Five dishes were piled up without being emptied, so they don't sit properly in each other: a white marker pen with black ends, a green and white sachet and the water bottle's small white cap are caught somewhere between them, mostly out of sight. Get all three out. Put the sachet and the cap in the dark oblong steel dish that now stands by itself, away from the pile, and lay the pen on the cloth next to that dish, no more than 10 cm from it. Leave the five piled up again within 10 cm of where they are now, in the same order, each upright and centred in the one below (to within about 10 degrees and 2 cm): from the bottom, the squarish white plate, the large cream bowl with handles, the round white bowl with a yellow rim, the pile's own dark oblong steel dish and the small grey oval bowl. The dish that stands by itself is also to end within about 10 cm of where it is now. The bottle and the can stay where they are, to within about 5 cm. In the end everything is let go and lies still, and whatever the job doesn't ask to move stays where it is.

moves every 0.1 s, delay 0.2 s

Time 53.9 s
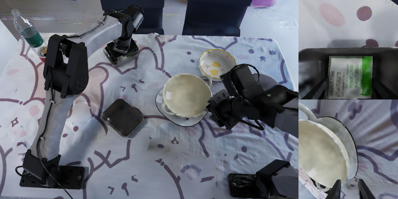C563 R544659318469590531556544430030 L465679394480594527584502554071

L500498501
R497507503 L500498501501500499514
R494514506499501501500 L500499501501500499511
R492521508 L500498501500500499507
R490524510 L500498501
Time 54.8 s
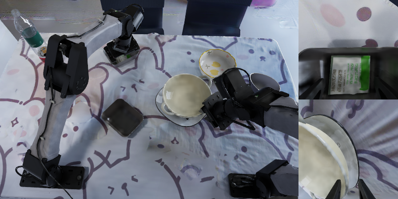C563 R542667320469590530555543429030 L465676395481594528584501554082

R498509501498501500500 L498453488503501497500
R499508500497500499500 L497454479505502495500
R500506500497500499470 L499458456503504492500
R500505500497500499470 L509449446504507486500
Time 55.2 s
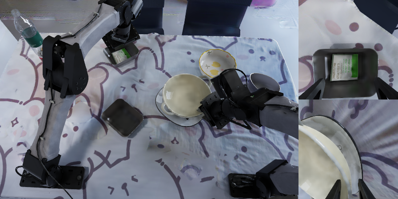C563 R541668321469590531554544428030 L464666392480594528584502554082

R500504500498500499489 L518450439504509481500
R501506498497499498494 L524457438502510479500
R501506498497499498494 L523468438499510479500
R501506498497499498494 L522475438497509480500
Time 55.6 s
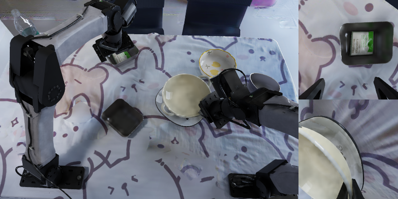C563 R540668322468589532553544428007 L463654372489596527587496549082

R500506498497499498494 L520477436496509480500
R500506498497499498494 L520475435496509480500
R496482505502499502494 L517479455498506484500
R491459512507499505494 L514484476500504487500
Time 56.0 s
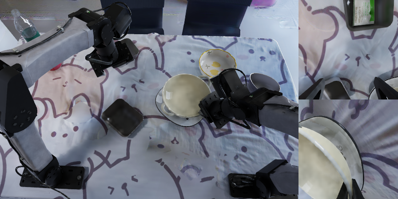C563 R540668322468589532553544428007 L466650355501597523589489543082

R492436513509498508494 L510492489499502491500
R492416516512497511494 L507497492499502493500
R512425512514497510494 L506496493499502494500
R533446504512496508494 L506496493500501494500
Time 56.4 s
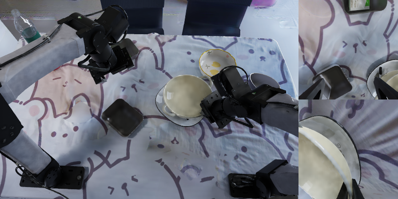C563 R541661321469590530554542427007 L469646348509597522590482541082

R552471492509496503494 L505496494500501494500
R557485484506494501494 L505496494500501494500
R553492481505491500494 L505496494500502494500
R549490482506488501494 L505496494500502494500
